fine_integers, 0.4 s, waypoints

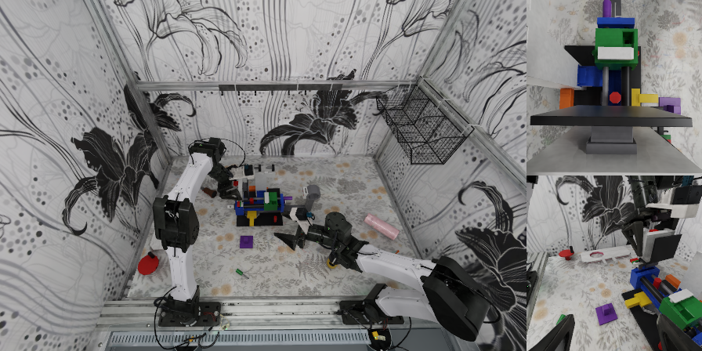R 229 -5 206, 36 92 -14, 93 -36 0, 80. L 396 154 184, 2 -51 -86, -100 -2 -1, 80. Camera -129 58 895, 64 0 -77, -1 -100 -1
22879,-524,20578,-16014,-10949,-13845,7953,39627,15443,18362,19485,-19069,5376,7995

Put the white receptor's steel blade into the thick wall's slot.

22876,-527,20547,-16092,-10885,-13852,8008,39430,15845,18162,19547,-19072,5096,3942
